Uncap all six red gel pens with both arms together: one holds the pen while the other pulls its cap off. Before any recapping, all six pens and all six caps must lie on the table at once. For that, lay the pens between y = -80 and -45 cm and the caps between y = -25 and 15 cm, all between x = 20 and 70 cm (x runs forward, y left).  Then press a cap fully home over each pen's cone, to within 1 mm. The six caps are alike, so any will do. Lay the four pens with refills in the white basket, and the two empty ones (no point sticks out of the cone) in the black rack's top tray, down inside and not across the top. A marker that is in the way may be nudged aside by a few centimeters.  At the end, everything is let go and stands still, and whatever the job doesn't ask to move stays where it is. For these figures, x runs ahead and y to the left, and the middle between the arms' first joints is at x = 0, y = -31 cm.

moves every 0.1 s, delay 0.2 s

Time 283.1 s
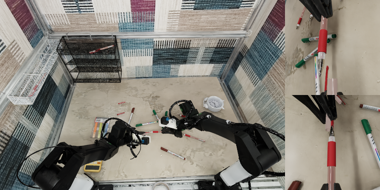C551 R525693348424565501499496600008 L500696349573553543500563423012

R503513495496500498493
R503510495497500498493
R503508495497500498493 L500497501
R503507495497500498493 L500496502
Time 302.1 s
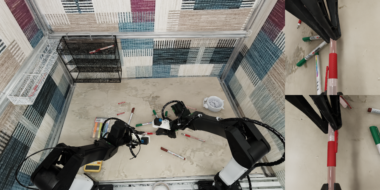C551 R517697347425566496495500600008 L499696349573553544500564423012

R502502499 L499502500
R502502499 L499502500
R501502499 L499502500
R501502499 L499502500
R501503499 L499502500
R501503500 L498502500
R501502500 L498502500
R501502500 L499502500
R501502500 L499502501
R501502500 L498502501
R501502500 L498502501
R501502500 L499502501
R501502500 L499502501
R501502500500500500525 L498502501
R501502500500500500525 L498502501
R501502500500500499520 L498502501
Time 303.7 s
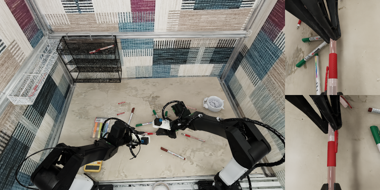C551 R517697347425566496495500600012 L500696348573553543500563423012

L498502501
R498499501 L498503501
R498499501 L498503501
R499499501 L498503501
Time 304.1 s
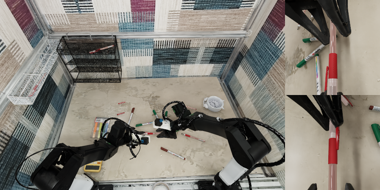C551 R518698347425566496495501600032 L500696349573553544500564423012

R499499502 L498503500
R499499502 L498503500
R503495502 L491503500
R508491502 L484502499
R517485504500501501500 L472498498500499500490
R524480505 L463492496500498500490
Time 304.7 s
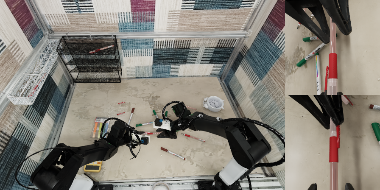C551 R519698347426567496495502600032 L498696349572553545501564423012

R520479504 L470493494
R520483504501500503500 L479484493499497500490
R521491504500501502500 L485478492497493500490
R525495506500502502500 L485470494497488500490
